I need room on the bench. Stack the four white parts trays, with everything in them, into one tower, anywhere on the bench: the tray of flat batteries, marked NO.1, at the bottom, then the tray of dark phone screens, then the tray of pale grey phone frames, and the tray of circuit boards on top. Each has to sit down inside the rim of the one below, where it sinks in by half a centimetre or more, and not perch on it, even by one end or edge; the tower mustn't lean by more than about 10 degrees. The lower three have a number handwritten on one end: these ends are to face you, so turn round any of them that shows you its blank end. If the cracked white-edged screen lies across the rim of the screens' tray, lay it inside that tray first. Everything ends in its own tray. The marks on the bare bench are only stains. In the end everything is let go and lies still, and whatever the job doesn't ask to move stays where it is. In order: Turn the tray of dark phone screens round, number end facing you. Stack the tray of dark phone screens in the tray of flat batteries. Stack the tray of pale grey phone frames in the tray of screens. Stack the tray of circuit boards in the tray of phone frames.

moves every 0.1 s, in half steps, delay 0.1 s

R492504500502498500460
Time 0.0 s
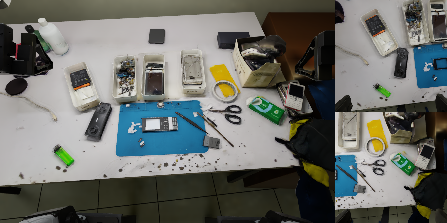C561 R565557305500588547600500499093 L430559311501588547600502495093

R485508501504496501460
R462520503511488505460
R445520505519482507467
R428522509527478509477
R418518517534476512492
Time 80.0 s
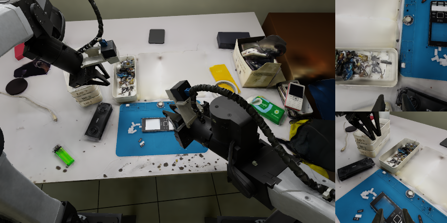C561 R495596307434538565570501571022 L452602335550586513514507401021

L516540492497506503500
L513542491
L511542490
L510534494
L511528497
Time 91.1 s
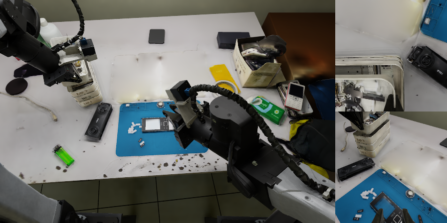C561 R495596307434538565570501571022 L430603336525595520539509408002

L513514482493500502499
L513514481493500502499
L513514482494500501499
L508516483493500502499
L505516487493500502499
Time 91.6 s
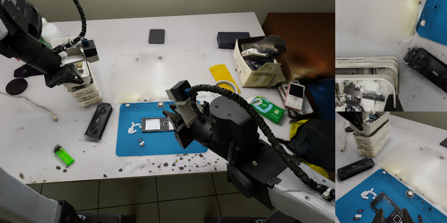C561 R495596307434538565570501571022 L431602334525595519539508408002

L505518489493500502499
L503518488493500502499
L503518488493500502499
L502514490493500502499
L499510494
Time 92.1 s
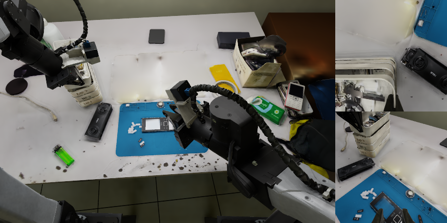C561 R495596307434538565570501571022 L432603334525595518539507408002

L499510494
L499510494
L499508494
L499508494
L499508494
L499508494
L499508494
L499508494
L499508494
L499508498498500500499
L496510501
L495510503500500500499
L494512507502500500499
L494512509
L491512510504500501499
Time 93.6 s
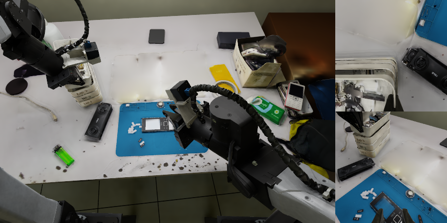C561 R495596307434538565570501571022 L432603334524595519539508408002

L494512507
L495514505
L497508505500500498499
L499504504
L500502502
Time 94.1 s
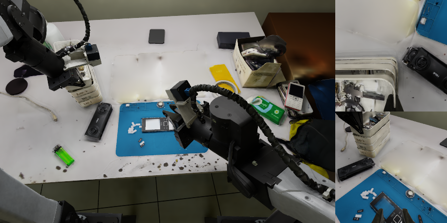C561 R495596307434538565570501571022 L432605334524595519539508408002

L502502500
L502502499
L503502497
L503502495
L504502493
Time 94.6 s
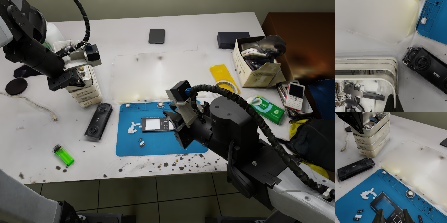C561 R495596307434538565570501571022 L432605334523595519539509408002

L506502491
L507500489497502497499
L507500489
L507500489
L507500489
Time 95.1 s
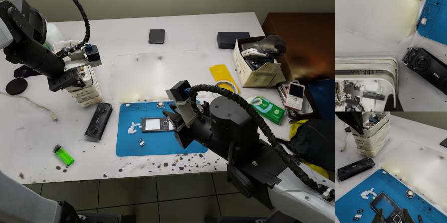C561 R495596307434538565570501571022 L432605333523595520539509409002

L507500489
L507500489
L507500489
L506500491
L506500491
L506500491
L506500491
L506500491
L504500491
L504500493
L503500495
L503500495
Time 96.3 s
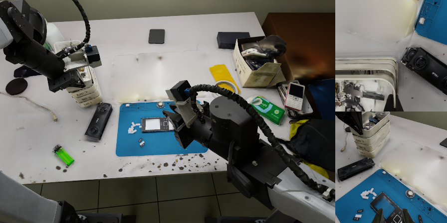C561 R495596307434538565570501571022 L432605333524595519538509408002

L503500495
L503500495
L503500497
L503500497
L503500497
L503500497
L503500497
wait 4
L504498501
L504498501
L505496503499498498499
L505496505
L506496508499498496499
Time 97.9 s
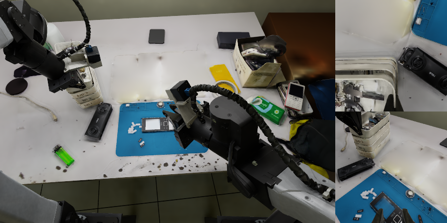C561 R495596307434538565570501571022 L432605332524595518538507408002

L505498512
L505500514
L504502515
L506502518503498495499
L508502518503500495499
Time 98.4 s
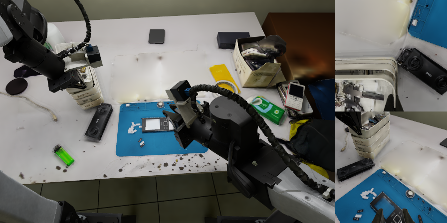C561 R495596307434538565570501571022 L433604331525595516538505408002

L506502518503500495499
L506502518503500495499
L506502518505500495499
L506504518505500495499
L506504518505500495499
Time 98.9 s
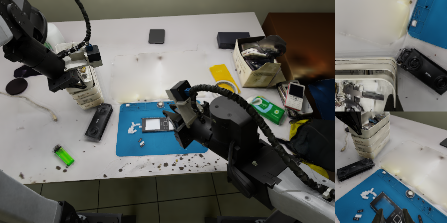C561 R495596307434538565570501571022 L433604331526595516538505408002

L504504517505500497499
L504504517
L502504517
L501504515
L499502514
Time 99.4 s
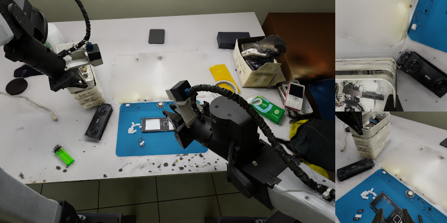C561 R495596307434538565570501571022 L434604332528595516539504408002

L497502512
L495502511
L494500509
L494500507
L493500504
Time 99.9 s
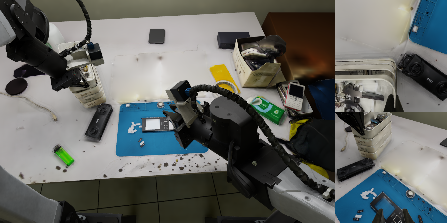C561 R495596307434538565570501571022 L435605333529594516539504408002

L493500504
L493498504
L493498504
L493498504
L493498504
L493498504
L495498505
L495498503
L495498503
L495496505
L493496504504500501499
L493494504
L494492507504498499499
L497492505
L497494505
L497492505
L499492506
L499494506
L499494506
L499494506
L499494506
L499494506
L499494506
L499494504
L499494504
L500494502
L500494502
L500494502
L500494502
L500496502
L500496502
L500496502
L500496502
L500496502
L500496502
L500496502
L500496502503502497499
L500496500506502493499
L500496500506502491499
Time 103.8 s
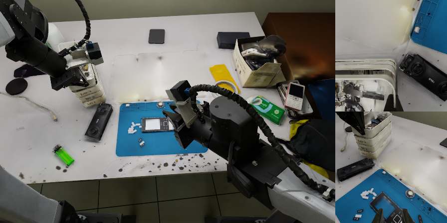C561 R495596307434538565570501571022 L435604333529594517539505408002

L502496499507500489499
L504496499503502497499
L509498498501502502499
L509498498498502508499
L511496498497502512499
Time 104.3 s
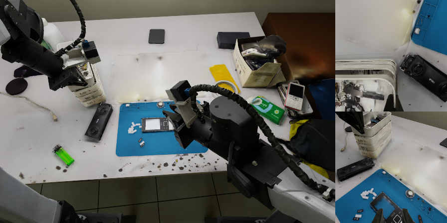C561 R495596307434538565570501571022 L434604334532593519539505408002

L504496499498502510499
L504496501501500504499
L501494502504500499499
L503494503505500495499
L506496501505502495499
L506496499503502495499
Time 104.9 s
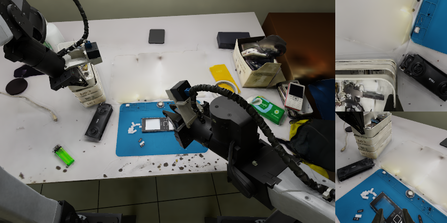C561 R495596307434538565570501571022 L434604334531594518539505408002

L508496500503502495499
L508496500
L508496500
L508496500
L506496499
L506496499
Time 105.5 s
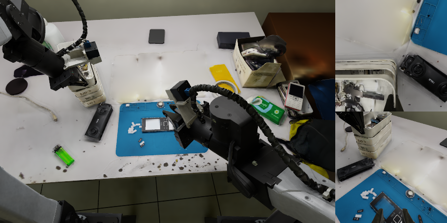C561 R495596307434538565570501571022 L434604334532593518539505408002

L506496499
L504496499
L504496499
L503496497
L503496497
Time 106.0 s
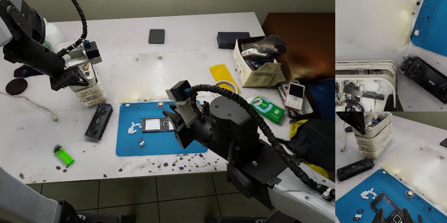C561 R495596307434538565570501571022 L435604334533592519539505408002

L502496499
L500496498
hold
L495508497497498505499
L493516494493496504499
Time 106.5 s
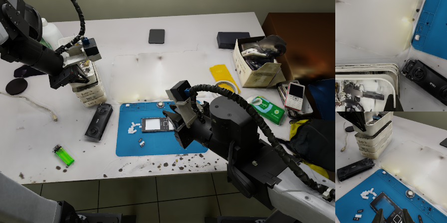C561 R495596307434538565570501571022 L436601335535591523537509408002

L491518494491496504499
L491518496493496504499
L493518494493496504499
L495516495493498504499
L495514495493498502499
L497514497494498501499
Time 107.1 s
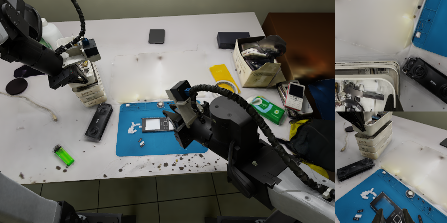C561 R495596307434538565570501571022 L435602334532592522538509408002

L499510496
L500506498
hold
hold
hold
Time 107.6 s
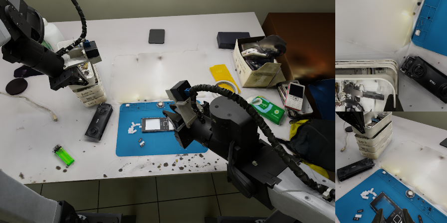C561 R495596307434538565570501571022 L435603334532592520539506408002

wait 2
L501500502501500502499
L503502503501500504499
L501504504502500507499
L501506504502498509499
L501508506502498511499
L501508504502498511499
L502506500500498508499
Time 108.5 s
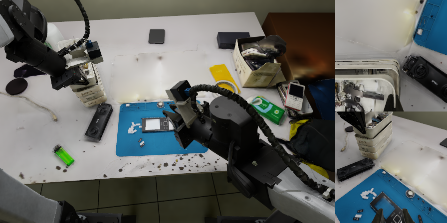C561 R495596307434538565570501571022 L435604335529593521539508408002

L504506499
L507504498
L509504496
L508504494
L508504492
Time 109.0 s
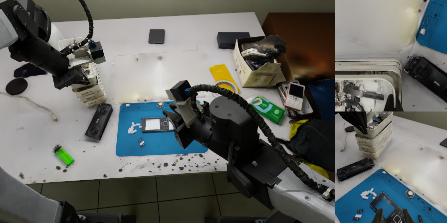C561 R495596307434538565570501571022 L435605335527594521539509409002

L507502487
L508502483496500499499
L509500482
L509500480
L512500478
L512500476
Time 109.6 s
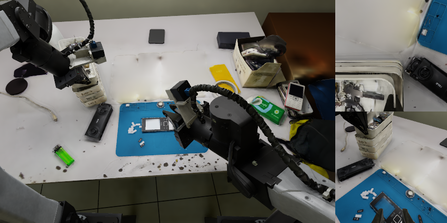C561 R495596307434538565570501571022 L435605336526594522539510409002

L512500476
L510498478
L510498478494502499499
L510498478494502499499
L510498478494502499499
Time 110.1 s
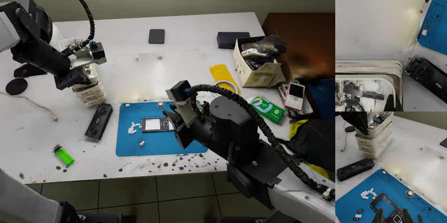C561 R495596307434538565570501571022 L436605336526594522539511409002

L509498482
L505500487
L501498494
L501498496
L501498496
L501498496
L501498496
L501498496
hold
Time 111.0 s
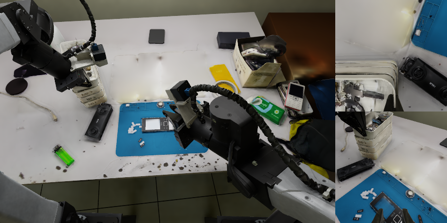C561 R495596307434538565570501571022 L437605333527594520539509408002

hold
hold
hold
hold
hold
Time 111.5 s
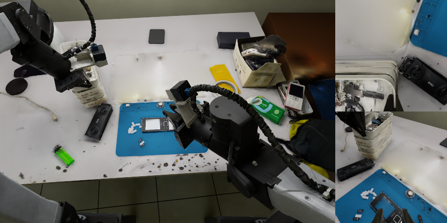C561 R495596307434538565570501571022 L437605333527594519539508408002

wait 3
L501500504501500496499
L501500504
L503500505502500492499
L503498505502502490499
L505498505503502488499
L507498506503502488499
L507500506503502486499
L504500509504502491499
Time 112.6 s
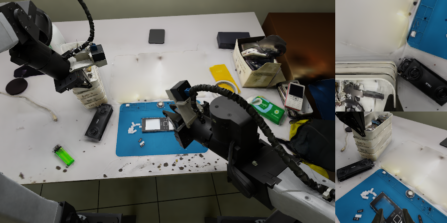C561 R495596307434538565570501571022 L437605332530594519539506408002

L504500509504502491499
L503502511503502495499
L503502511505502495499
L502502511505502497499
L499504512
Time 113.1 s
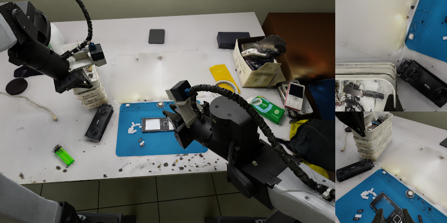C561 R495596307434538565570501571022 L438604332533593519539505408002

L500504510
L500504510
L500504510
L500504510
L500504510
L498504508
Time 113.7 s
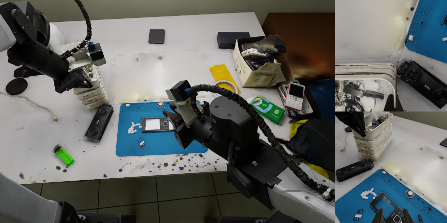C561 R495596307434538565570501571022 L438604332534592519539505408002

L499504506
L497502503
L497502503
L496502501
L496502501
L496502501
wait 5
L498502500500500500499
L498502500501500496499
hold
